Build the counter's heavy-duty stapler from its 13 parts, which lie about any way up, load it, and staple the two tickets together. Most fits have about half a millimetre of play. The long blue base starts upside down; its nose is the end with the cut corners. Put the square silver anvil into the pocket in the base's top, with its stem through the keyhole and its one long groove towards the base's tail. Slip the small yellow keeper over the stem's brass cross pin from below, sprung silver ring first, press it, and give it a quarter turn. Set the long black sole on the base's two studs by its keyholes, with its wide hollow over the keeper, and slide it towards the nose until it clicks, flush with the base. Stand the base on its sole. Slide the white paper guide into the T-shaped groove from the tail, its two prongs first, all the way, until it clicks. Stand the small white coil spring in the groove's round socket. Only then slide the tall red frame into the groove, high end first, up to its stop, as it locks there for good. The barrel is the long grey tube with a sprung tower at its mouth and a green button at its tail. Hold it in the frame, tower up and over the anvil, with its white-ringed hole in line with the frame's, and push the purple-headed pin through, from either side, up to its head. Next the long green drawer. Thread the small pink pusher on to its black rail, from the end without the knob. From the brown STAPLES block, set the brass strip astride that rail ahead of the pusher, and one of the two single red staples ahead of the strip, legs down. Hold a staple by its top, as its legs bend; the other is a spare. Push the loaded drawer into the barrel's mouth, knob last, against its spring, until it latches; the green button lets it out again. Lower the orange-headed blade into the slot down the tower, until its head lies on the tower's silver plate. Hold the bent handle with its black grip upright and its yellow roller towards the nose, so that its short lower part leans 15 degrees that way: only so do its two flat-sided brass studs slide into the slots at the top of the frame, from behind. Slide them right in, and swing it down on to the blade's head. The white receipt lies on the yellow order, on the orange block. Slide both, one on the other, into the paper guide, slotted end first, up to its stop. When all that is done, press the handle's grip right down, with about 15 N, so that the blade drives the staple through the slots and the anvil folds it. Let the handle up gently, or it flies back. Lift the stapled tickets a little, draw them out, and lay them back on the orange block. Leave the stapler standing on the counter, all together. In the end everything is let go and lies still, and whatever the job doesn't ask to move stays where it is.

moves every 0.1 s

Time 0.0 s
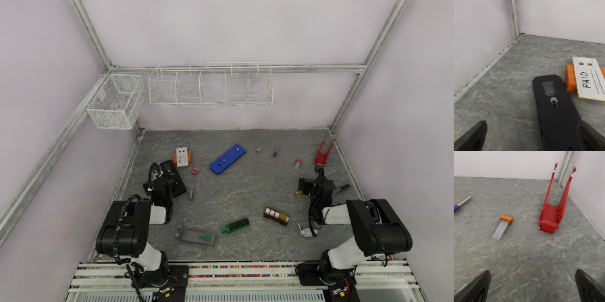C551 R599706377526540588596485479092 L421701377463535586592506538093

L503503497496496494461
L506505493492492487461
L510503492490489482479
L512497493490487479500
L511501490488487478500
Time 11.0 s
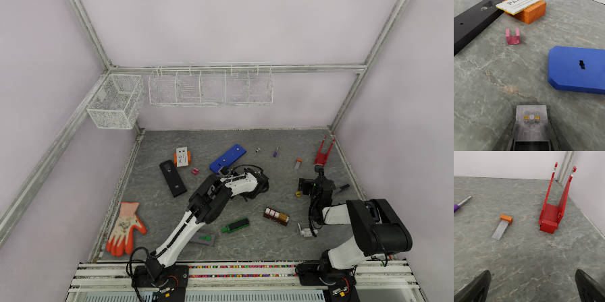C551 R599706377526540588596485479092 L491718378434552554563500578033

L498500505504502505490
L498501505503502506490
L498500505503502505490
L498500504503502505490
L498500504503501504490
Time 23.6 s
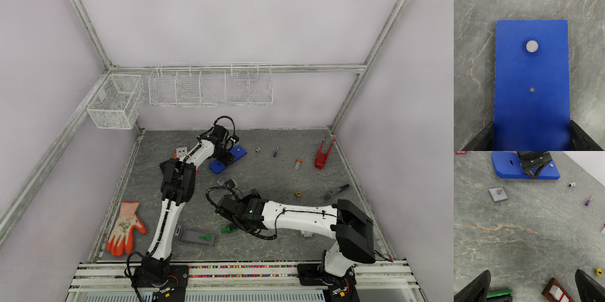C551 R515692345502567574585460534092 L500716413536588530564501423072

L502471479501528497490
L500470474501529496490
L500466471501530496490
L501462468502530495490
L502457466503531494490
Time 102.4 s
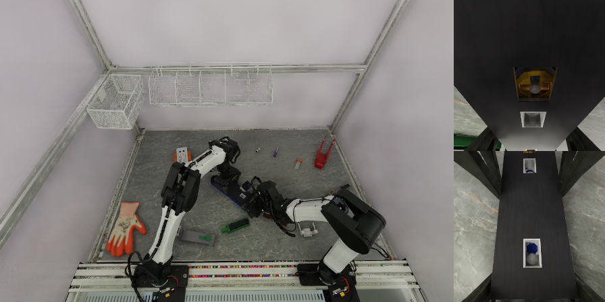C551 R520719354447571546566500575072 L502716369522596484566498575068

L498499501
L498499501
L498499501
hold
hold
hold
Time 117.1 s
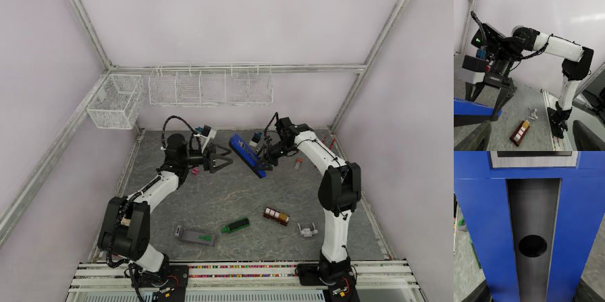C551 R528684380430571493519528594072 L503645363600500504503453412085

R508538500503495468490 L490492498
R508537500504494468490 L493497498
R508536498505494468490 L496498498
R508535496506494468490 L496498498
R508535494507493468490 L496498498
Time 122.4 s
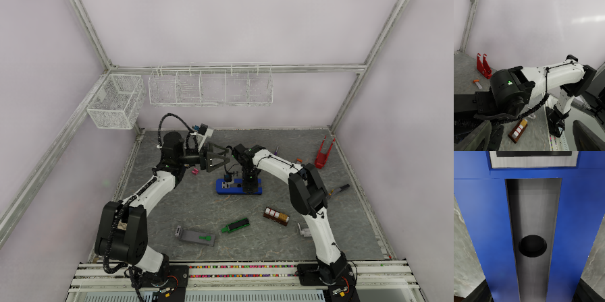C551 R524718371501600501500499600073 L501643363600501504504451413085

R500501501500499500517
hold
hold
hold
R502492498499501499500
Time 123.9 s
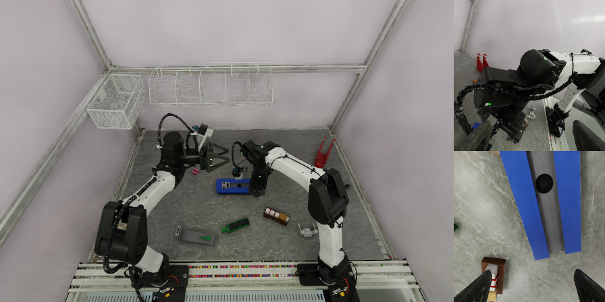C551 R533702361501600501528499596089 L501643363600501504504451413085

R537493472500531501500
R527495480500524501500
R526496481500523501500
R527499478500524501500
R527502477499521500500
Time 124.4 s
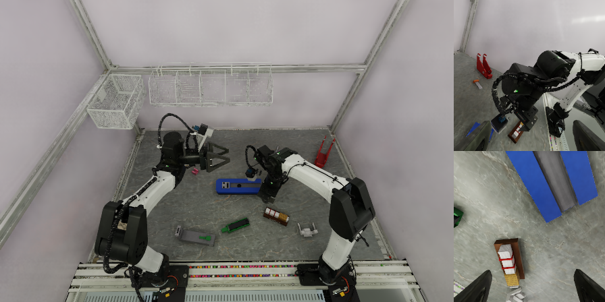C551 R545700351500600501553499585089 L501643363600501504504451413085

R529500476499522500500
R530500476500523500500
R528503477499521499500
R530503475499522499500
R531504474499523500500
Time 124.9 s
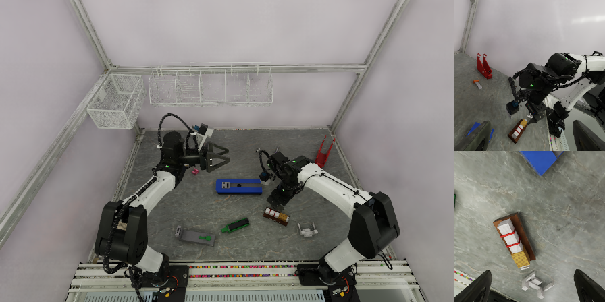C551 R555699342500600501571499571089 L501643363600501504504451413085

R529506476498521499500
R530506475498522499500
R530507474498523499500
R527509474497520499500
R529509473498522499500
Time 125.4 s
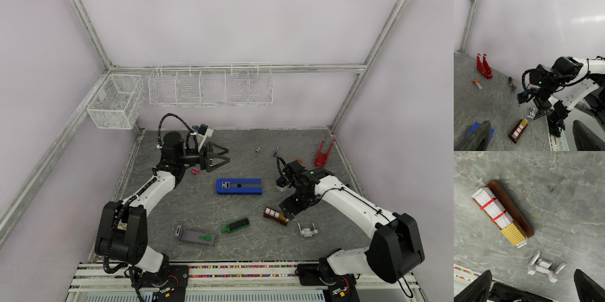C551 R565699333500600501585500552089 L501643363600501504504451413085

R530510472498524499500
R525510477497520499500
R525511477497522499500
R524513478497522499500
R521514479497519499500
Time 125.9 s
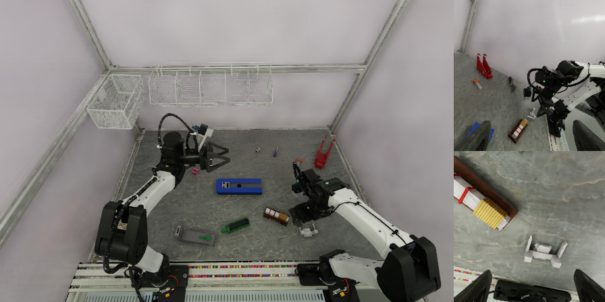C551 R574701326499600501595500532089 L501643363600501504504451413085

R519513482498519499500
R517513485499519500500
R518514484498519500500
R512511489499514499500
R507512494499509499500
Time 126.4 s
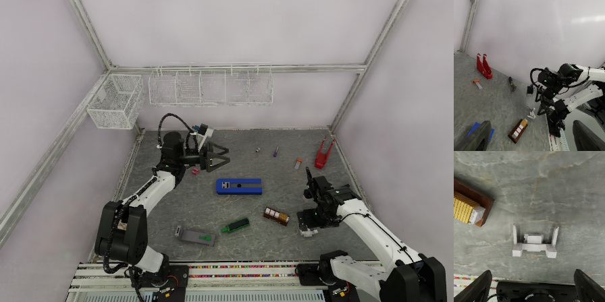C551 R580704320499600502599501512089 L501643363600501504504451413085

R505515496499507499500
R506516496499506499500
R504512497499505499500
R504511498499504499500
R503512497498504499500
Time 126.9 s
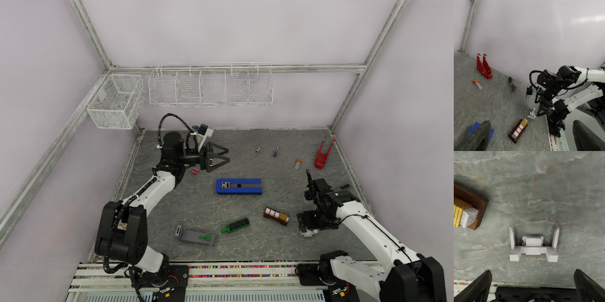C551 R581707320499600502600501510089 L501643363600501504504451413085

R504515495497503499500
R504514494497503499500
R504512495497503499500
R503509496498503499500
R503508496498503499500
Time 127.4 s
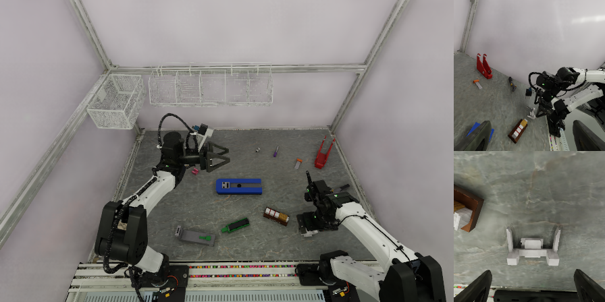C551 R581709319499600501600501509089 L501643363600501504504451413085

R503508496498503499500
R503507495497503499500
R503507496497503499500
R502506496498502499500
R502504497
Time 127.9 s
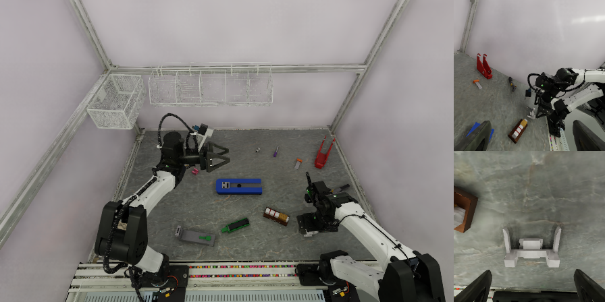C551 R582711318499600499600501507089 L501643363600501504504451413085

R501502499
hold
hold
hold
hold
R499505502
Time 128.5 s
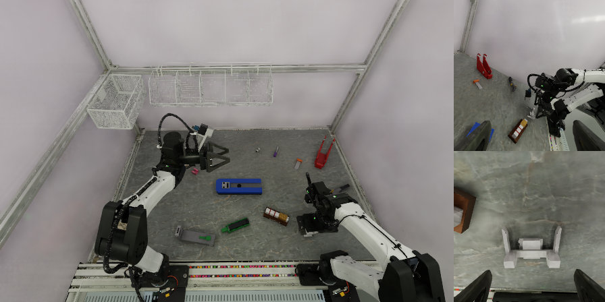C551 R582711318499600499600501507089 L501643363600501504504451413085

R499510504502499499500
R499512505
R500512504
R500510505
R500509504
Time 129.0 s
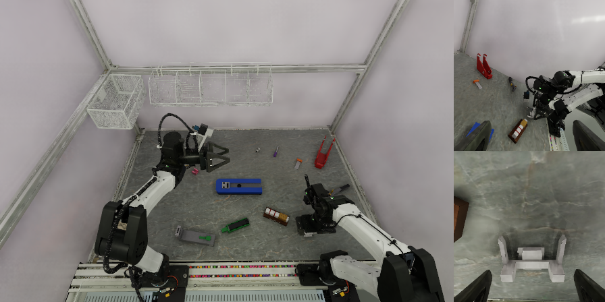C551 R582715319499600500600501506089 L501643363600501504504451413085

R501509501
R502508499500500499500
R502508498499500499500
R502505499
R501503500
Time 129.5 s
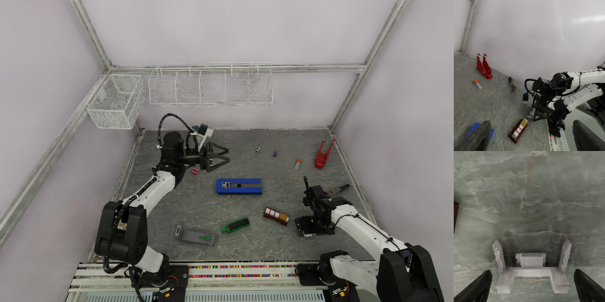C551 R582718318499600500600501506090 L501643363600501504504451413085

R501502500
hold
hold
hold
hold
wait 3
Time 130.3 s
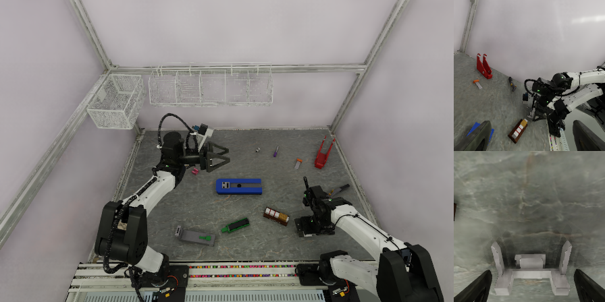C551 R582719318500600500600500506090 L501643363600501504504451413085

R501500500500499499460
R501500500500499499460
R500500500500500500460
R500500500500500500460
R500500500500500500460
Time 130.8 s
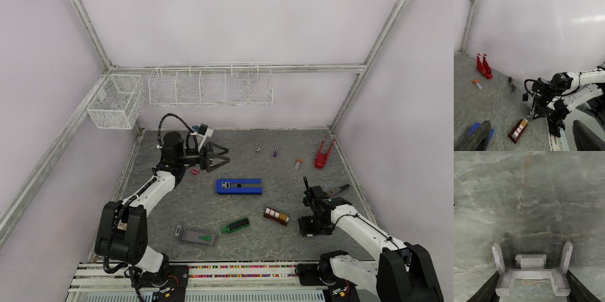C551 R582719318500600500600500506066 L501643363600501504504451413085

R500500500500500500460
R499491498499500500490
R499482495498500500490
R496466502498494500490
R493453511500487501490
R486449529501481501490
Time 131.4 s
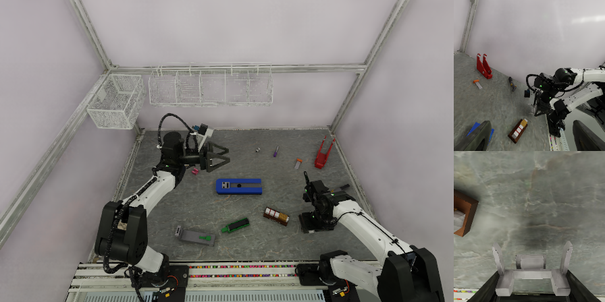C551 R581711319501600499600500510066 L501643363600501504504451413085

R482453539500478501490
R480467540499478500490
R481479539499480500490
R481484536500482500490
R487488525500487500490
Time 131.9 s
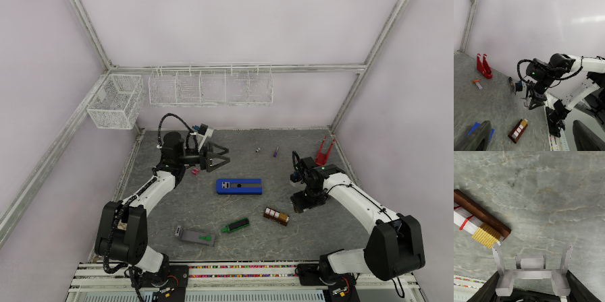C551 R574700338501600500594500534066 L501643363600501504504451413085

R486493527501487501490
R485498530502487501490
R481501539502485501490
R483500533503488501490
R484506533504487502490
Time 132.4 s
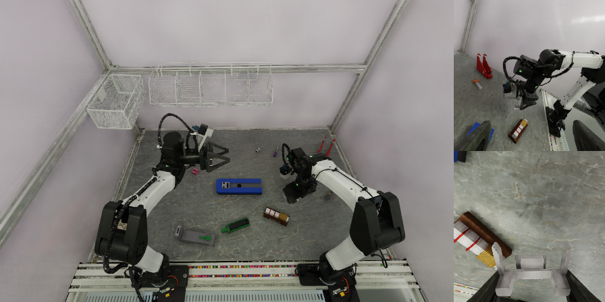C551 R569702348501600499588500547066 L501643363600501504504451413085

R484511533504485501490
R484514532503485501490
R484517531503486501490
R487516526504487502490
R489514522504489502490
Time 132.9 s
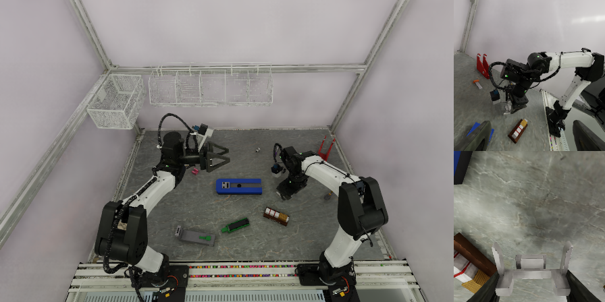C551 R566709356501600498581500559066 L501643363600501504504451413085

R490513518504491502490
R492511514503494502490
R493509510503495501490
R494509506502497501490
R495509502
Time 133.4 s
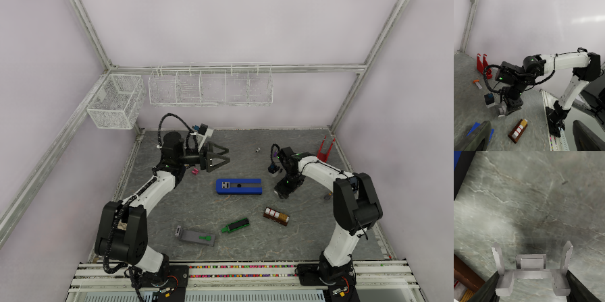C551 R565714361500600501577499564066 L501643363600501504504451413085

R497509500
R497509499499499500490
R497509499
R498509498498499500490
R498507498
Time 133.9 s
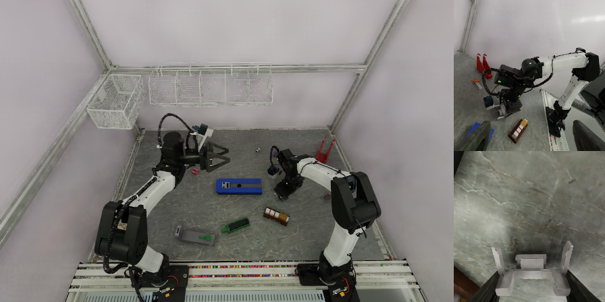C551 R565717360501600501577499564066 L501643363600501504504451413085

R498504499
R497502499
R498501499
R498502499
R498502499
R498501499
hold
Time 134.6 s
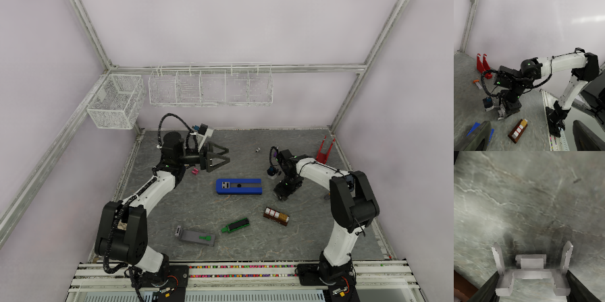C551 R564718360501600500576499564066 L501643363600501504504451413085

hold
hold
hold
R500500500500500500519
R500500500500500500519
R500500500500500500517
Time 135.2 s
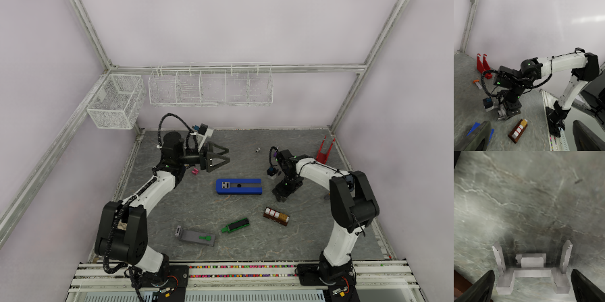C551 R564718360501600500576499565083 L501643363600501504504451413085

hold
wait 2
R500490500 L497509500502502502506
R501480499 L494519499504503504506
R499475502503499504500 L488532501506504506500
R497471505508499507500 L483542503507504507500
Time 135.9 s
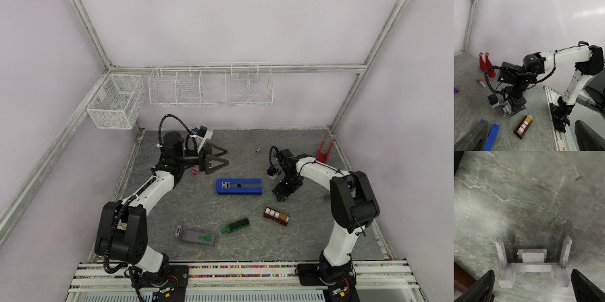C551 R564717359501600498576500565083 L500646363600503504505455411089

R496472506509499509500 L484542503506505507500
R498476503512499511500 L483545503506505507500
R501483500513499512500 L483546501506505508500
R503488498514500513500 L481547499506505507500
R502487502516500513500 L480550497505506508500
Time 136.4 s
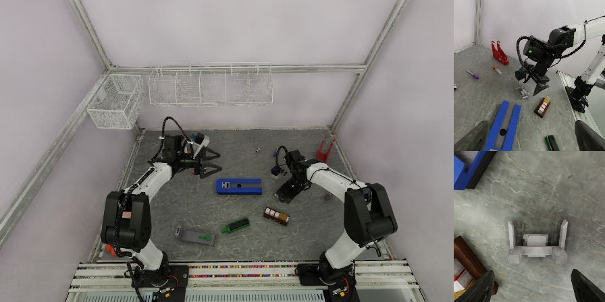C551 R565712357490599509575501566083 L492662368599515504509468406089

R500486506518499514500 L480551494505506508500
R500486507518499514500 L480551493505506508500
R500486506519499515500 L479551492506506508500
R500486506520499515500 L479550494507505508500
R500486506520499515500 L481546495507505508500
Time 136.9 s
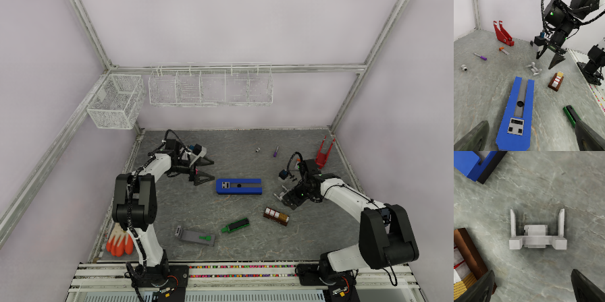C551 R568711353477594525575501566083 L484681370596527502507480402089

R499485509520499515500 L483545495508505508500
R498485510520499515500 L484544498509505508500
R498485510520499515500 L485544500508505507500
R496486510521498516500 L487545500507504508500
R496485512522498516500 L490542500505504507500
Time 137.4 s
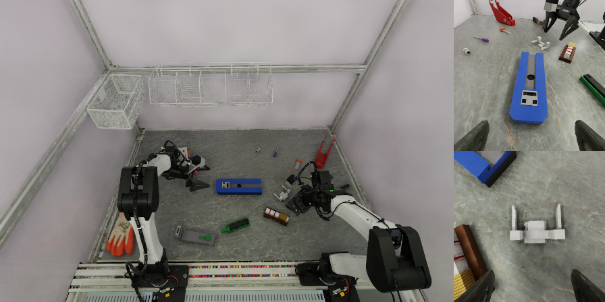C551 R570712351466586538576502565083 L479695372593536502504494400089

R494484514521498514500 L493538498504503506500
R494482516518498511500 L495529496501502504500
R492482518516498508500 L498527494499502503500
R493485518513499507500 L501525492497501502500
R494489516511500506500 L503527490496501502500
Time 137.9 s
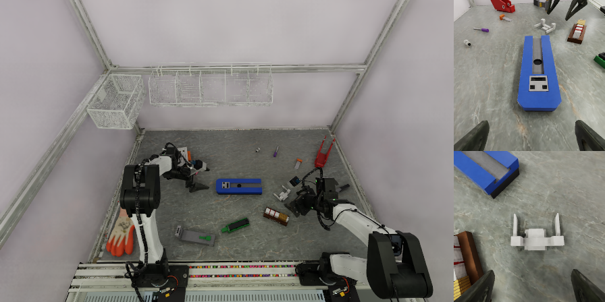C551 R569712352457577548576501565083 L478703375590544504501505400089

R495491514509501505500 L504526489495501501500
R495492513508501505500 L503523489494501501500
R495493512506501504500 L507519487493501499500
R495495512505501504500 L510516485491501498500
R494497511504501503500 L511515483490501498500
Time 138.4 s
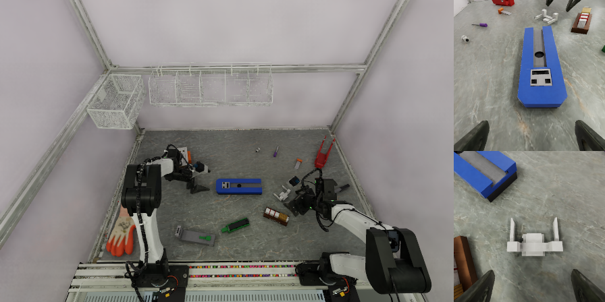C551 R568713354456575550576500565083 L479708375589546505500510400089

R494497511504501503500 L510514484490501497500
R496494510505501503500 L507512485490501497500
R498492509505501503500 L505511486490500498500
R499491509505501503500 L504511485490500498500
R498491508505501503500 L503511485490500498500
